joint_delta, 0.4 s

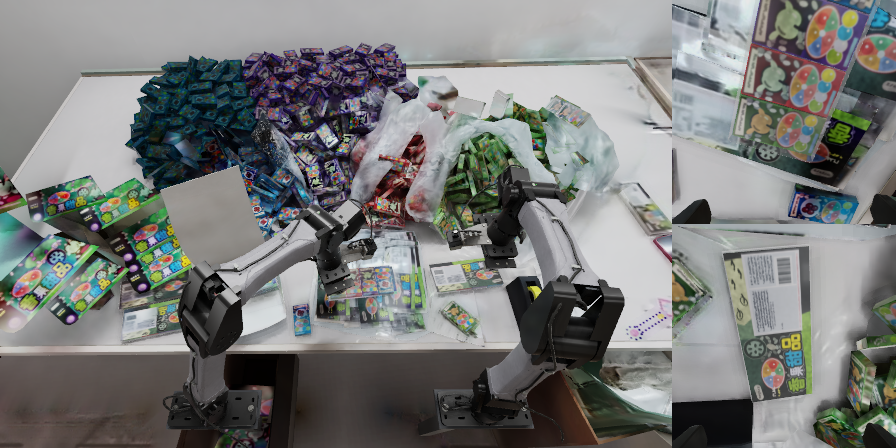R joints -7 98 88 -75 -2 -99, 330 -339 153, 9 5 -99, 99 4 9, 91. L joints -44 113 100 -71 2 24, 288 31 118, 6 -7 -100, -93 -36 -3, 91. Camera -96 4 917, 56 2 -83, 0 -100 -3

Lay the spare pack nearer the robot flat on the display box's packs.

R495526505463486510501 L582280295488466215501
